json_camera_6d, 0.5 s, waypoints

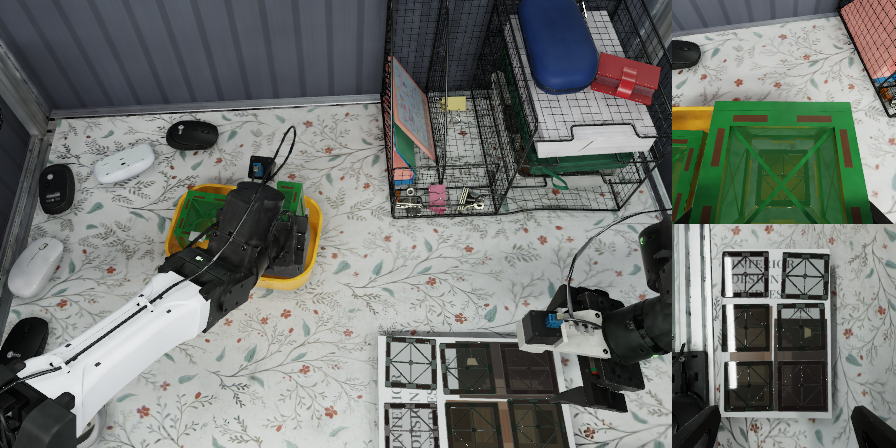R 266 165 690, -48 43 77, 1 -87 50, 88. L -97 -3 843, 11 -32 94, 99 11 -8, 77. Camera 864, -1 -49 -87
{"right": {"position": [0.266, 0.165, 0.690], "rotation": [-0.878, -0.248, -0.410, 0.013, -0.869, 0.495], "gripper": 0.088}, "left": {"position": [-0.097, -0.003, 0.843], "rotation": [0.079, -0.942, -0.327, 0.991, 0.111, -0.081], "gripper": 0.077}}

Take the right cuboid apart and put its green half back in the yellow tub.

{"right": {"position": [0.266, 0.165, 0.690], "rotation": [-0.878, -0.248, -0.410, 0.013, -0.868, 0.496], "gripper": 0.089}, "left": {"position": [-0.106, 0.000, 0.837], "rotation": [0.117, -0.955, -0.272, 0.987, 0.141, -0.071], "gripper": 0.035}}
